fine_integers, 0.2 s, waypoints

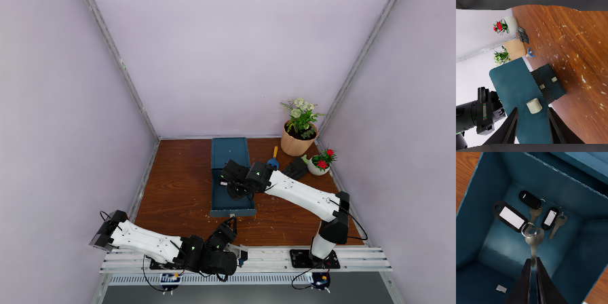R 220 33 216, 33 20 -92, 48 -88 -1, 7. L 102 55 184, 82 -46 -35, -10 47 -87, 46. Camera -115 65 867, 65 0 -76, 0 -100 -1
22006,3295,21603,-28794,-7378,-5789,656,10216,5525,18416,-7076,19798,-11063,4558

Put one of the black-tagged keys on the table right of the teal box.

24599,-949,26735,-27044,-6332,-8053,270,10216,5499,18406,-7099,19795,-11077,4656
